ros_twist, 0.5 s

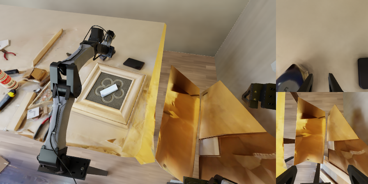R 269 -361 327, 49 -3 -87, -2 -100 2, 92. L 675 261 59, 67 -22 -70, -32 -95 -1, 29. Camera -2 -16 715, 52 8 -85, 16 -99 0

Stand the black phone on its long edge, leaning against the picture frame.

right_twist: {linear: {x: 0.000, y: 0.000, z: 0.000}, angular: {x: 0.00, y: 0.00, z: 0.00}}
right_gripper: {position: 0.092}
left_twist: {linear: {x: 0.011, y: -0.079, z: -0.051}, angular: {x: -0.01, y: -0.02, z: -0.15}}
left_gripper: {position: 0.005}
